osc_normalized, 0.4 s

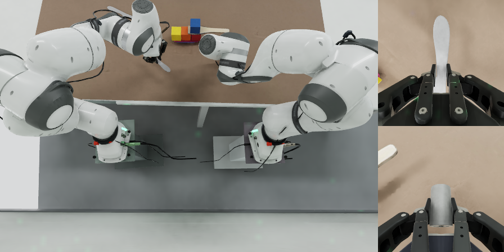R 376 -189 71, 41 -39 -82, -67 -74 1, 33. L 329 161 88, 1 0 -100, -73 68 -1, 21. Camera -216 12 1028, 22 -1 -97, 1 -100 1

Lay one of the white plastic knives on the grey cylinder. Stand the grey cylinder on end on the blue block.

[0.104, 0.124, 0.156, 0.189, 0.185, -0.120, 1.00, 0.143, -0.123, 0.284, 0.000, 0.000, 0.000, 0.99]
